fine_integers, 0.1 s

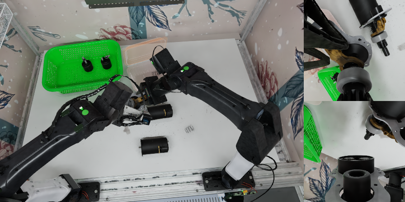R 303 15 190, 6 66 -74, -89 -30 -33, 40. L 269 76 215, 56 -20 -80, -71 39 -59, 25. Camera -43 -7 847, 45 -3 -89, -8 -100 -1
30278,1455,18995,-20761,13175,4344,3986,26884,7606,21473,-13911,22636,-6807,2504

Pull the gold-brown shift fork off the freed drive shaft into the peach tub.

30264,1460,18969,-20765,13166,4364,3523,26885,7605,21470,-13911,22637,-6806,0
